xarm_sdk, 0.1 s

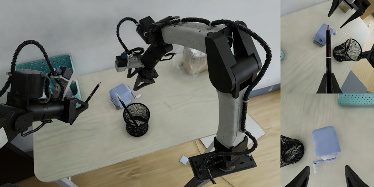R 328 -80 101, -13 58 -80, 99 13 -7, 61. L 233 95 161, 30 -69 -66, -62 -67 42, 6. Camera -122 2 740, 52 -13 -84, -23 -97 0
right.set_servo_cartesian([328.3, -79.9, 101.2, -175.3, -36.4, 94.9])
right.set_gripper_position(548)
left.set_servo_cartesian([232.8, 95.3, 161.1, 147.7, -38.9, -21.0])
left.set_gripper_position(54)

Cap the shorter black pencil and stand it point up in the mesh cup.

right.set_servo_cartesian([313.1, -111.2, 97.2, -172.0, -23.3, 71.1])
right.set_gripper_position(386)
left.set_servo_cartesian([231.0, 91.5, 164.8, 138.2, -30.6, 0.3])
left.set_gripper_position(0)
